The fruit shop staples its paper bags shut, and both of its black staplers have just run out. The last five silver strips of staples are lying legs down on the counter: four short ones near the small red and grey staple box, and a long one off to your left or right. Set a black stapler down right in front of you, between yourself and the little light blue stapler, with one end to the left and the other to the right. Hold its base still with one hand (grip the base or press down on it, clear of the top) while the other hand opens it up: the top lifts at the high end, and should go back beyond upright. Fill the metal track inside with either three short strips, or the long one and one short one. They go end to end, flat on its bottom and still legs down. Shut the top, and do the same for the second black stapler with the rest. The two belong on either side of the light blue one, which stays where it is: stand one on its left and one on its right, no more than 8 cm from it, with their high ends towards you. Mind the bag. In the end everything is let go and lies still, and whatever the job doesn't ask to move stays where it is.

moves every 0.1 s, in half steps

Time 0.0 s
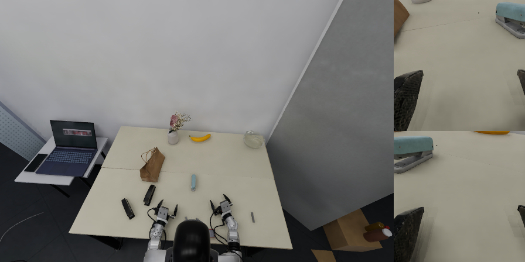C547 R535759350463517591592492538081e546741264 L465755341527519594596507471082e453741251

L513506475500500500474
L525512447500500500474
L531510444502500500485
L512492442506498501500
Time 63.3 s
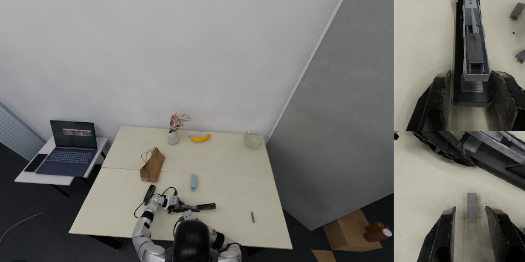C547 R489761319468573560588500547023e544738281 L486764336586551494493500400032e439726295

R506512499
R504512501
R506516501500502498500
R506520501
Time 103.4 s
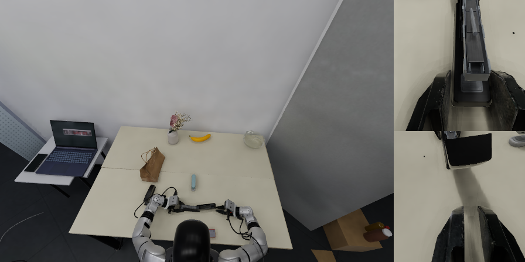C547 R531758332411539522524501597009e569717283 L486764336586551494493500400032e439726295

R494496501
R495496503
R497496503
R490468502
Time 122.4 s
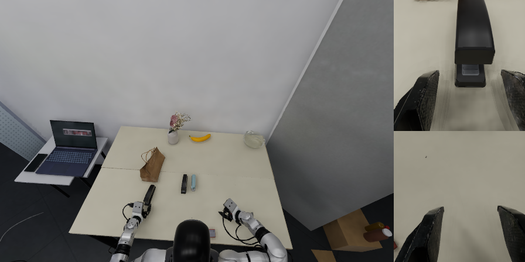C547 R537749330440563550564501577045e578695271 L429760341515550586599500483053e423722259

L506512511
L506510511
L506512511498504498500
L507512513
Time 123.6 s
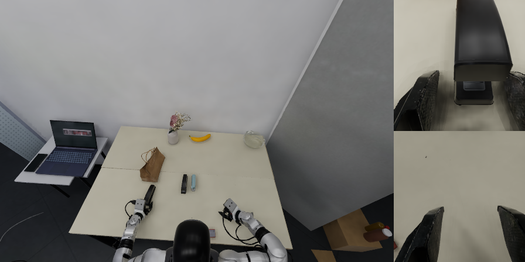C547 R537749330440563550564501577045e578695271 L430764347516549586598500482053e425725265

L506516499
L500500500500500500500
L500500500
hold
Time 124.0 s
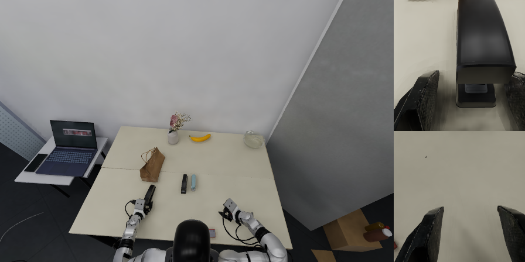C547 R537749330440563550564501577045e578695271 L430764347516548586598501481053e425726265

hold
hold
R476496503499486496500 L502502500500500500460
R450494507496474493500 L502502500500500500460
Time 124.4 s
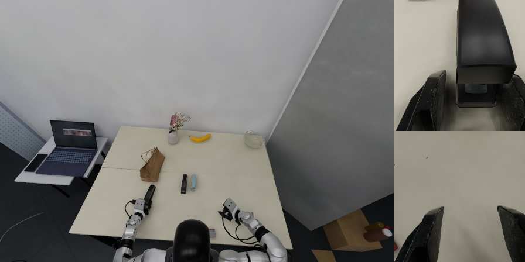C547 R535748331439563548562501579045e577695273 L430764347516548586598500481036e425726265

R428492508494464489500 L502502500500500500460
R425496504491462488500 L502502500500500500469
R425496502491460486500 L502482500500500500469
R423496505492460483500 L502462500500500500469
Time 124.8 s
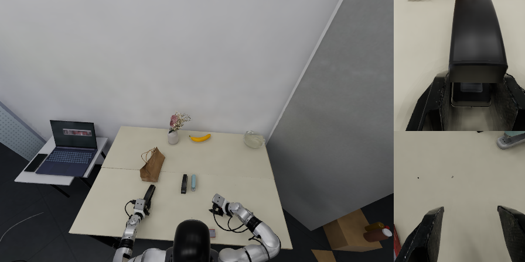C547 R521745333433568530541501591045e574699283 L430764346516550585598501481032e425725264

R453502502495474487500 L502464500
R455502502495474487500 L514460489505512497490
R444498506497468486500 L525462472505524497490
R450496507497474488500 L522466479505520497490
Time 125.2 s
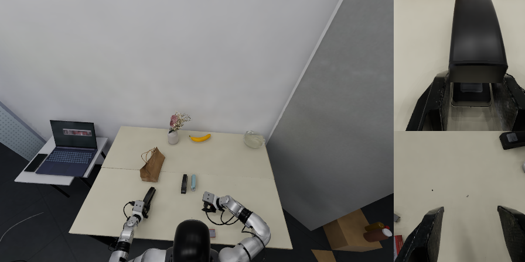C547 R510744333433572515523501597045e568700293 L431761341521553582597501475032e423721261

R455500508497474486500 L535468492509528496490
R447496510499470486500 L546476494507536496490
R449494509500474490500 L553484488506544499490
R483500506501490494500 L555492488502546500490
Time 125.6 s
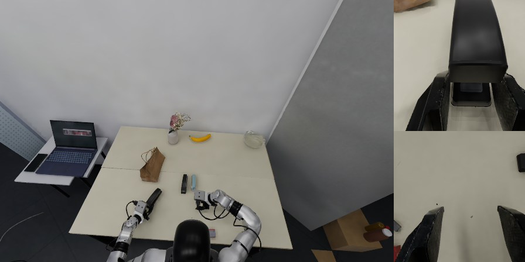C547 R503744334436576505510502600045e561700300 L438758339539550577590499456032e422719261

R501500504 L557496491502546500490
R496496501 L558494495504548499490
R496496501 L558498493504546499490
R496496501 L558498493502546500490
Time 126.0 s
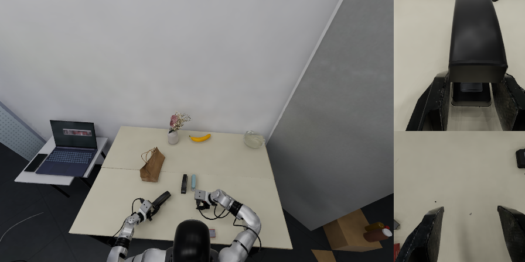C547 R503744334436577505510502599045e561700300 L448758338559550564574499433032e422719266

R497496503 L560500493502548502490
R497496503 L560500493502548502490
R497496503 L560502493500546500490
R497496503 L562504492500546500490
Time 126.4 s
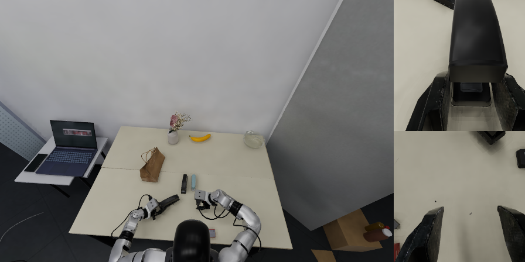C547 R503745334436577505510502600045e561700300 L459758337573550546553500415032e423721273

R497496503 L562504494500546500490
R496496501 L562504492500548500490
R496496501 L562504494500548500490
R496498501 L564502494500548500490
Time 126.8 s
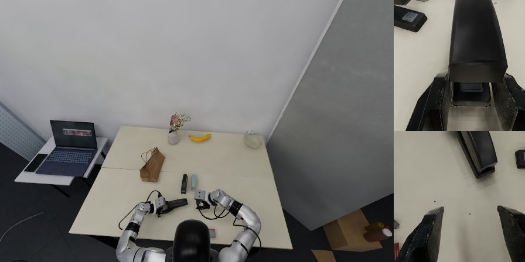C547 R503744335436577505509501600045e561700300 L470759337583550523527499404032e427723282

R496498501 L566502494500546500490
L568502493500546500490
L564498494500540500490
L554496496500532502490
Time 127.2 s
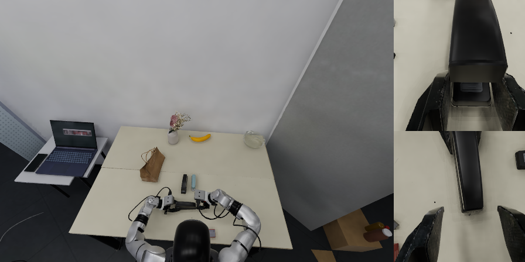C547 R503744335436577505509501600045e561700301 L481760336586551502503499400032e433725291

L545492498502524502490
L534492499502518500490
L523500501502510498490
L513506503502506498490
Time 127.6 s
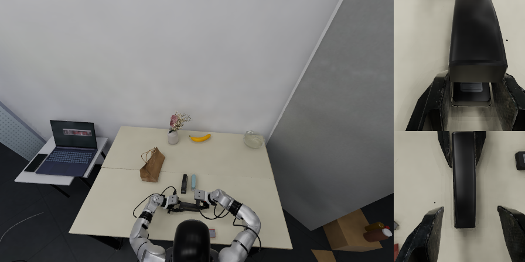C547 R503744335436577505509501600045e561700301 L485761335585552494495498400032e437726294

L509508504503504497490
L507504505505504497490
L507504505505504497490
L507504505503504497490
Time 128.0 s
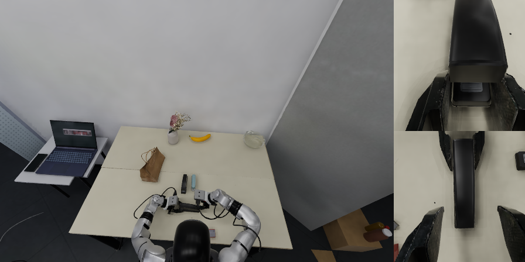C547 R503744335436577505509501600045e561700301 L486763335586551494494498400032e438727294

L507506505
L505502503
L505500503
L505498503
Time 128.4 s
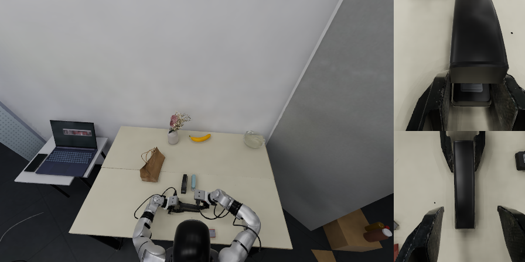C547 R503744335436577505509501600045e561700301 L486764336586550494493499400032e439727295

L504500501
L504498501
L504498501
L505498503
L504498501
L504500501
L505498503
R475516499500500498505 L504500501
R451532499499500496505 L504500501
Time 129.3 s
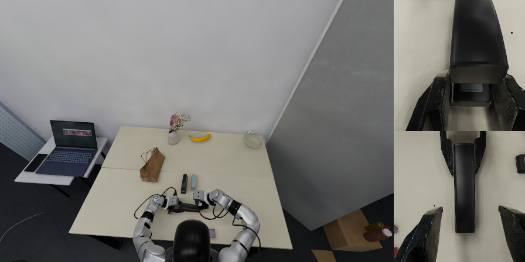C547 R499745334436577504508501600048e559701302 L486764336586550494493499400032e439727295

R457532499 L504498501
R464536504501504494500 L504498501
R464538504501504494500 L504498501
R463538500499502494500 L504498501
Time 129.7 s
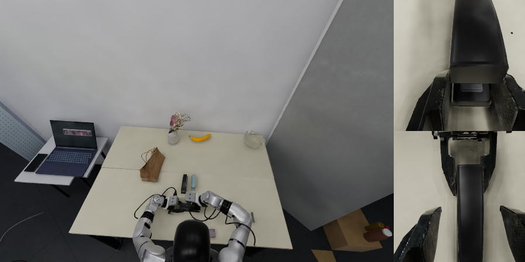C547 R490750334437578504507500600049e552705305 L486764336586550494493499400032e439727295

R482540502499504494500 L504500501
R488540503 L504500501
R490536500
R492526500
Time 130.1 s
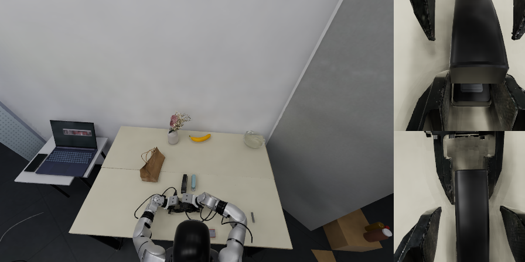C547 R487756335439579505509501600049e548708306 L486764336586550493493499400032e439727295

R496522499
R498522498
R498522498
R498522498
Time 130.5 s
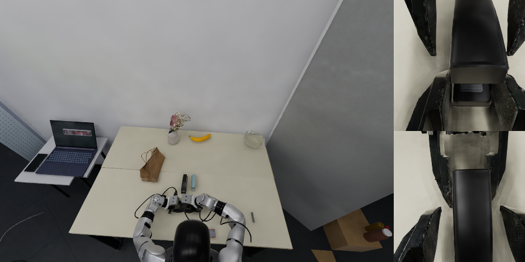C547 R486759335439579505509500600049e547709306 L486764336586550493493499400032e440727295

R497522497
R497520497
R499514496
R499508496
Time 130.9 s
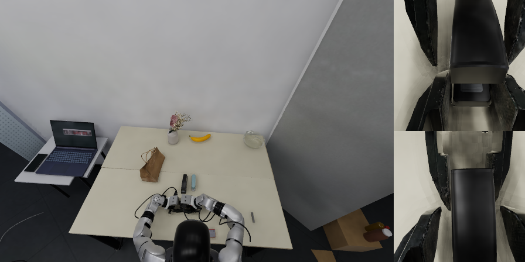C547 R486761335439579505509500600049e546711306 L486764336586550493493499400032e440727295

R501506496
R501506496
R501506496
R501506496
R501506494
R501506494
R501506494
R501506494
R501506494
R501506494
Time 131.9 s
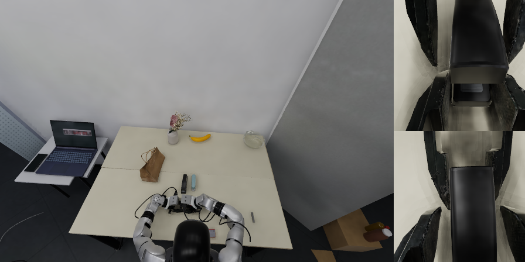C547 R486762335439579505510500600049e546711306 L486764336586550493493499400032e440727295

R501504496
hold
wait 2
R500500498500500498494
R500500498500500498494
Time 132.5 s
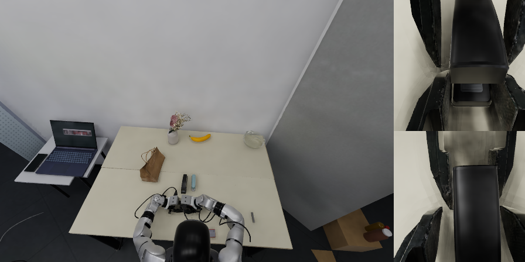C547 R486762335439579505509501600046e546711306 L486764336586550493493499400032e440727295

R500500500500500498489
R500500500500500500489
R500498500500500500489
R500498502500500500489
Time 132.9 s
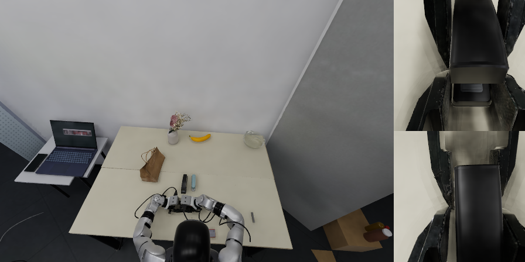C547 R486762335440579505509500600030e546711306 L486764336586550493493499400032e440727295

R500498502500500500489
R500498500498500500489
R500498498498500500489
R500498498498500500494
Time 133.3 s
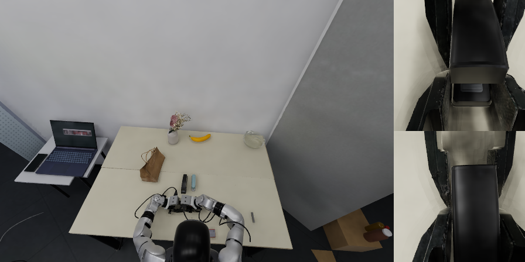C547 R486762335440579506509500600028e546711306 L486764336586550493493499400032e440727295

R500498498498500500494
R500498498498500500494
R500498500498500500504
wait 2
R504478499500500510500
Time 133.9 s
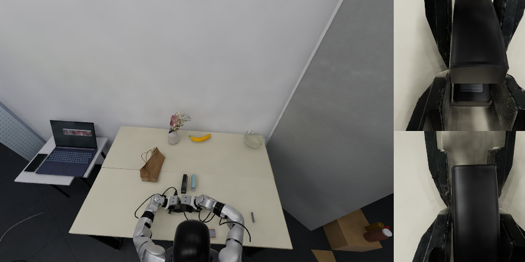C547 R486762335439579505509500600028e547711306 L487764336586550493492499400032e440727295

R508458498502500518500
R512442499502500528500
R513434501503498532500 L491502504
R525444501503500530500 L495500503
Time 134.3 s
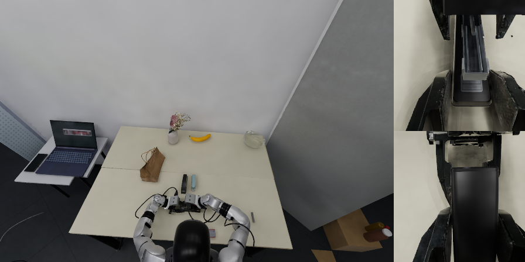C547 R489754335429570506509501600028e553710303 L487764335586550493492499400032e440727296

R533450499503500530500 L497500503
R541458499503502530500 L497498503
R545464498503502530500 L497498503
R551472499502502528500 L497498503
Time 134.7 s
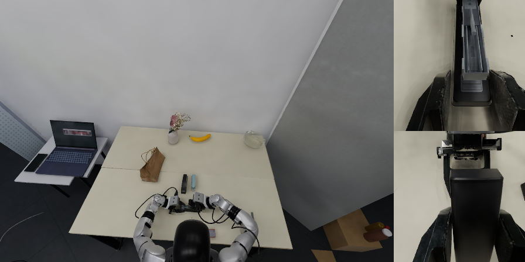C547 R495747334417556507509500600027e561710297 L487764335586550492492499400032e440727296

R555480498502502526500 L497500503
R557492498500500527500 L497500503
R559500497500502527500 L497500503
R561512499501502522500 L497500503
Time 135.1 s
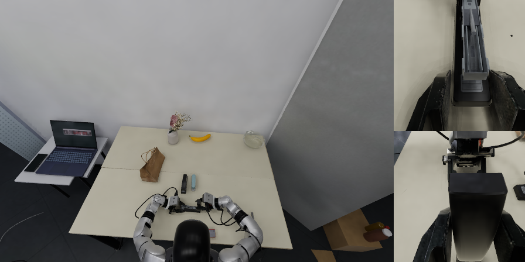C547 R502744333408539507507500600027e565713292 L487764335586550492492499400032e440727296

R565522498500504516500 L497498503
R563534498497504507500 L497500503
R559544497 L497500503
R549550497495504495500 L497500503
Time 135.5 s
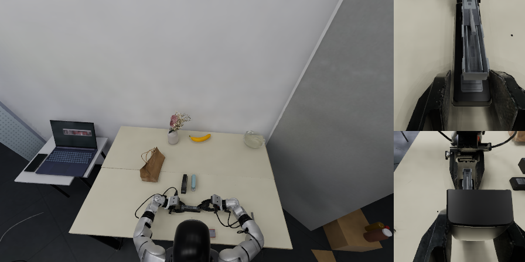C547 R511747333405532507506498600027e566716289 L487764335586550493492499400032e440727296

R538552496495504495500
R532552495494504493500
R525544494492504493500
R519540494492504493500
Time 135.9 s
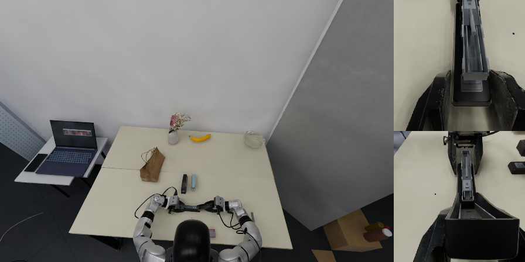C547 R515752333406533507508499600027e565718288 L486764336586551493493500400032e440727296

R513534493495502495500
R511534494495502495500
R508534492495502495500
R508536492495502495500
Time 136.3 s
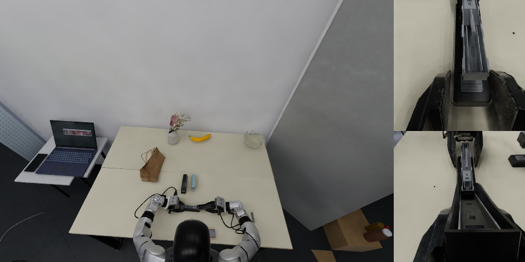C547 R516755333406533508508499600027e564720289 L486764336586551494493500400032e440727296

R507536492495502497500
R505530493495502497500
R502522491
R500518492
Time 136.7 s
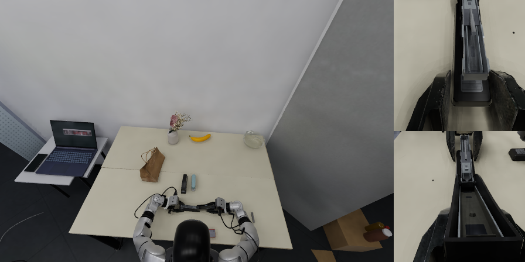C547 R517757333406533508509499600027e562721289 L486764336586551494493500400032e440727296

R500516492
R500516492
R500516492
R500516492
R500516492
R500516492
R500516492495500497517
R500514492495500497517
R501510494496500499511
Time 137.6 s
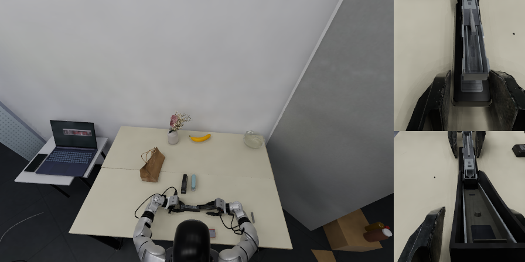C547 R517758332406535507508500600043e562721289 L486764336586551493493499400032e440727296

R503508495
R503508497
R502506498
R502506498
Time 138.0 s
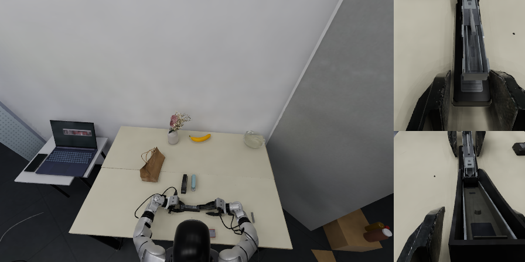C547 R517759332407535507508501600043e562721289 L486764336586551493493499400032e440727296

R503492497499504496500
R505482497499506494500
R507472496498506490500
R507470496496506491500
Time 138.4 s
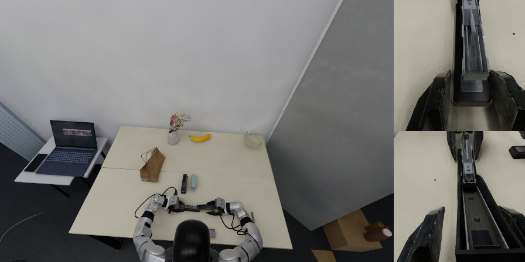C547 R518755332408538509510500600043e566718287 L486764336586551493493499400032e440727296

R511460495496508491500
R512448499496510493500
R524430499496510493500
R534416499497508495500
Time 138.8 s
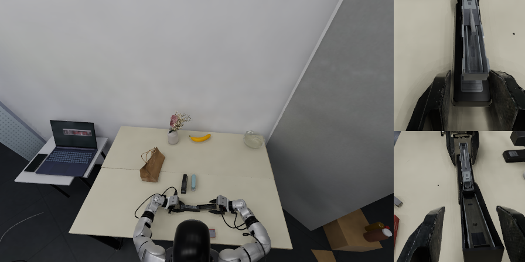C547 R521746332411545512514500599043e571709284 L486764336586551493493499400032e440727296

R546408494
R554406492
R538436496
R516466500
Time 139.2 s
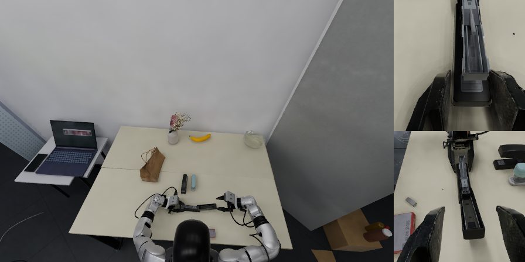C547 R529733331412546512515501599043e575701281 L486764336586551493493499400032e440727296

R504490501
R505494503
R505494503
R505494503
R505494503
R507494505
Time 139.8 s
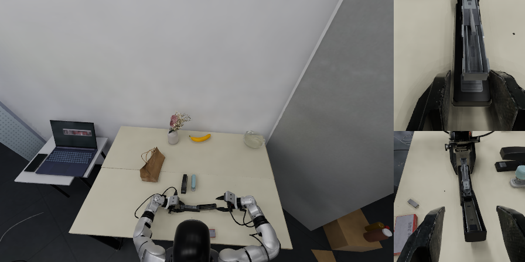C547 R528732330412545512514501599043e575701281 L486764336586551493493499400032e440727296

R507494505
R505496503
R505498503
R505498503
R505498503
R505498503
R505498503
R505498503
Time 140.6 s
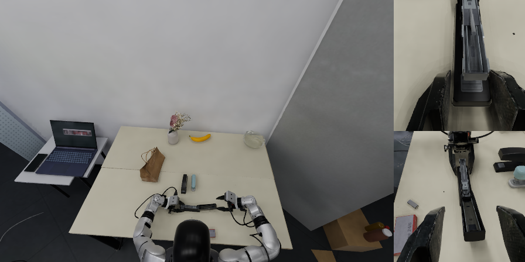C547 R529732331411545513515501599043e575700280 L486764336586551493493499400032e440727296

hold
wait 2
R503502503500504500500e502502498
R505504511498512502500e501506494
R511510522495526505500e504510489
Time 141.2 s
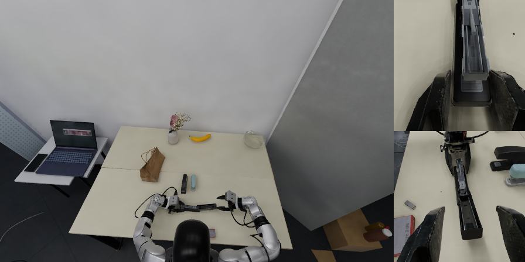C547 R530732332412544517520502598043e575701279 L486764336586551493493499400032e440727296

R521516530491540506500e504516483
R531520536489550506500e505520476
R546526541487560505500e504522472
R560532540486568501500e505524468
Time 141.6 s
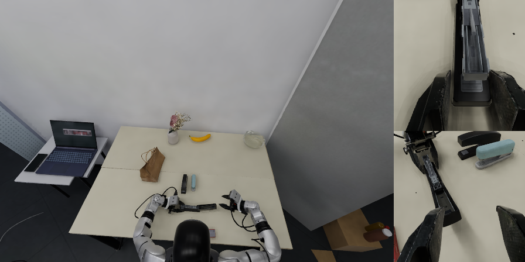C547 R537738338421545541550510586043e576704275 L486764336586551493493499400032e440727296

R579540532481574498500e504522462
R594546518478576493500e503520458
R607550503477576489500e502516454
R615552483474574483500e502514452
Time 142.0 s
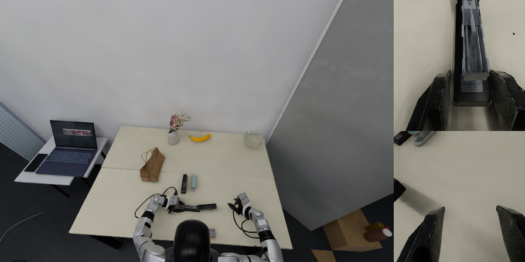C547 R555748339450558564584517551043e577707267 L486764336586551493493499400032e440727296

R619550465473570479500e500510453
R618546449471564478500e500506453
R611536439472558475500e499500457
R598528433474548475500e497498460
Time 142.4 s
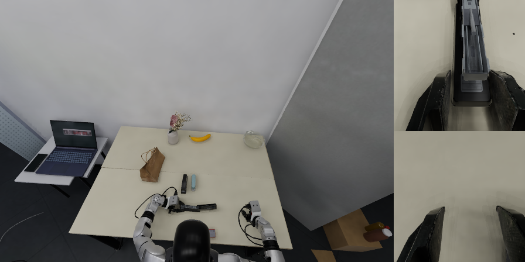C547 R576757329485575565599510512043e577708259 L486764336586551493493499400032e440727296

R580520437479538478500e497496466
R561512450484528481500e499498476
R538508467489518488500e499498484
R517504482495508495500e498502492
